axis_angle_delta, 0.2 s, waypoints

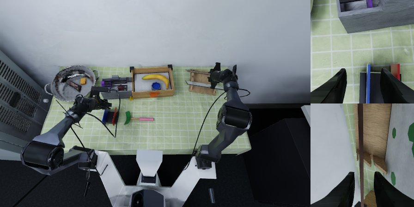R 445 -372 168, 64 5 -77, -76 14 -63, 21. L 279 250 124, 47 -3 -88, -8 -100 -1, 38. Camera -142 -29 938, 46 -2 -89, 0 -100 2

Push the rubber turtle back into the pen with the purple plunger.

right position: 0.0 0.0 0.1; rotation: 0.89 -0.22 -0.40 0.1; gripper: 2.0
left position: 6.7 1.1 1.5; rotation: -0.12 0.01 0.99 4.3; gripper: 4.0
